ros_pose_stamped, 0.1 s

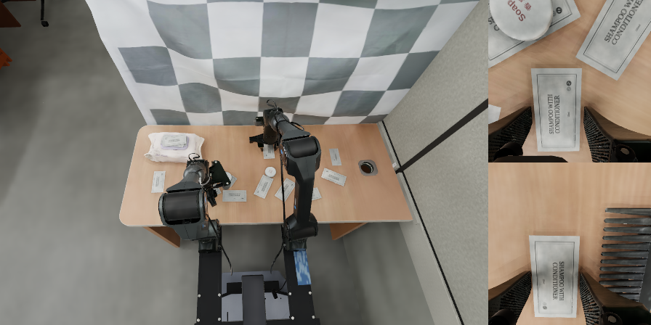R 374 -80 12, -1 -1 -100, 5 -100 1, 49. L 169 171 12, 0 0 -100, -88 -47 0, 54. Camera -174 29 940, 46 0 -89, -1 -100 0
right_pose: {position: {x: 0.3740, y: -0.0801, z: 0.0124}, orientation: {x: 1.000, y: 0.027, z: -0.005, w: 0.005}}
right_gripper: {position: 0.0491}
left_pose: {position: {x: 0.1694, y: 0.1712, z: 0.0123}, orientation: {x: 0.856, y: -0.516, z: 0.000, w: 0.002}}
left_gripper: {position: 0.0542}

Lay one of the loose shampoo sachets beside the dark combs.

right_pose: {position: {x: 0.3729, y: -0.0798, z: 0.0125}, orientation: {x: 1.000, y: 0.027, z: -0.005, w: 0.006}}
right_gripper: {position: 0.0614}
left_gripper: {position: 0.0361}
